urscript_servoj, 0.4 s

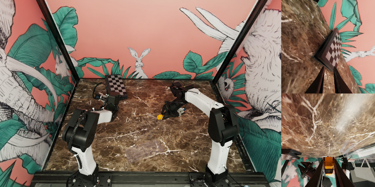R joints 21 113 90 -64 -32 96, 329 -85 106, -14 52 -84, -97 -25 1, 25. L joints -15 105 52 23 -24 -70, 480 245 97, 86 19 -47, 50 -46 73, 22. Camera -124 67 878, 64 -1 -77, 0 -100 2
servoj([0.3646, 1.9793, 1.5794, -1.1191, -0.5655, 1.6838]) # right
rq_move(185) # right
servoj([-0.2621, 1.8364, 0.9043, 0.4008, -0.4273, -1.2135]) # left
rq_move(195) # left

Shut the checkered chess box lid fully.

rq_move(198) # right
servoj([-0.1875, 1.8422, 1.0447, 0.1661, -0.2532, -0.7987]) # left
rq_move(233) # left
